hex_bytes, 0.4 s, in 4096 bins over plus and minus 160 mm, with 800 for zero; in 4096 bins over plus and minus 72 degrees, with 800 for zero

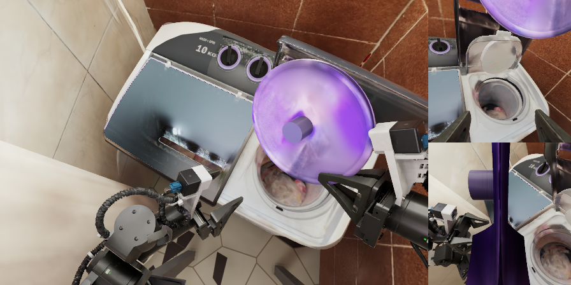R 140 387 66, -71 47 53, 71 47 53, 4. L -14 499 70, 81 24 54, 59 -26 -76, 70. Camera 1102, -7 95 31, 100 7 0

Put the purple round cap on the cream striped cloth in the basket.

5828338BB81A77E91BFFF86F87C86977D7DF89C4D7
